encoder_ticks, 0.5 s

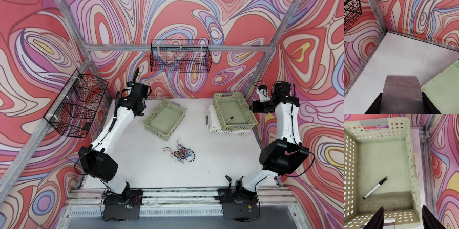R joints -23 99 103 -60 -13 -19, 412 -442 259, 59 0 -81, -1 -100 -1, 49. L joints -18 93 97 -53 -36 -27, 423 265 295, 68 39 -62, 42 -90 -10, 45. Camera -130 50 879, 63 -1 -78, -1 -100 0
1784,3169,3215,1361,1900,1835,49,1842,3110,3150,1449,1643,1742,45

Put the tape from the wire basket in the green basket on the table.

1784,3169,3215,1361,1900,1835,50,1801,3179,3161,1573,1926,1964,28
